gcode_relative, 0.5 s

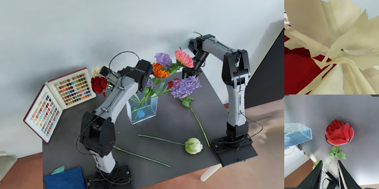R 368 -203 107, -22 49 -84, 30 -79 -53, 38. L 333 206 277, 65 57 -50, 74 -62 26, 0. Camera -248 223 1001, 55 -16 -82, -28 -96 0

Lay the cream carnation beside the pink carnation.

T1 G91 G1 X0.0 Y0.0 Z0.0 A0.0 B0.0 C0.0 S37.1
T2 G91 G1 X-7.0 Y-2.1 Z17.6 A2.0 B-2.2 C1.2 S0.0
